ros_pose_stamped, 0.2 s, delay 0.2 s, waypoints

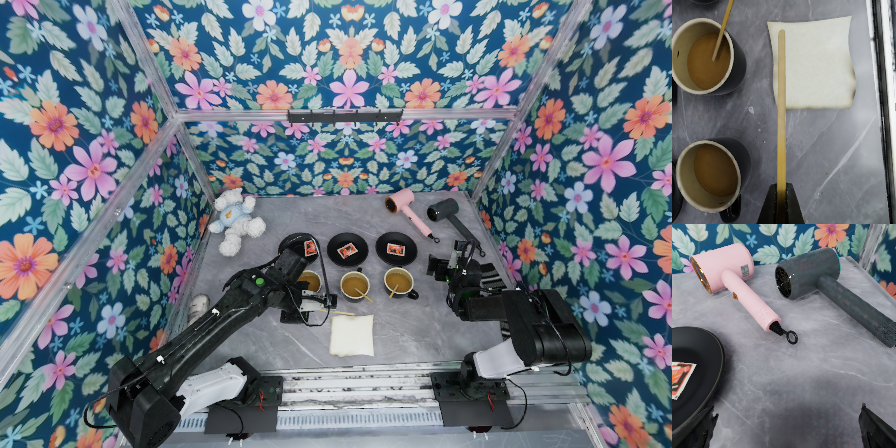R 369 -323 80, 91 -10 -41, -12 -99 -3, 96. L 171 126 154, 13 -42 -90, -98 9 -18, 5. Camera -126 67 876, 64 -2 -77, -2 -100 0
right_pose: {position: {x: 0.3687, y: -0.3228, z: 0.0802}, orientation: {x: 0.838, y: -0.061, z: 0.543, w: 0.019}}
right_gripper: {position: 0.0962}
left_pose: {position: {x: 0.1714, y: 0.1265, z: 0.1538}, orientation: {x: 0.641, y: -0.734, z: 0.206, w: 0.094}}
left_gripper: {position: 0.0050}

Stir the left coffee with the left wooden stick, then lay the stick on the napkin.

right_pose: {position: {x: 0.3688, y: -0.3228, z: 0.0803}, orientation: {x: 0.837, y: -0.062, z: 0.543, w: 0.019}}
left_pose: {position: {x: 0.1525, y: 0.0936, z: 0.1211}, orientation: {x: 0.636, y: -0.702, z: 0.263, w: 0.182}}
left_gripper: {position: 0.0000}
